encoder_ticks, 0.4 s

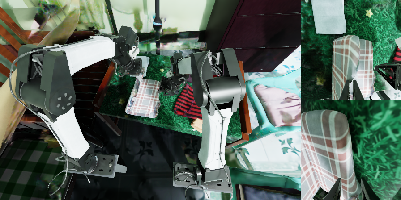R joints 14 126 78 -35 -27 23, 381 -43 51, 0 48 -88, -13 -87 -47, 33. L joints -16 111 84 -44 6 -14, 416 83 160, 28 -19 -94, -7 -98 18, 7. Camera -17 -60 686, 48 10 -87, 11 -99 -5
2207,3477,2936,1648,1736,2311,33,1864,3309,3001,1545,2120,1883,7

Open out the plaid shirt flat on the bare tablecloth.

2209,3494,2940,1708,1736,2337,34,2083,3350,2958,1582,2498,2045,0
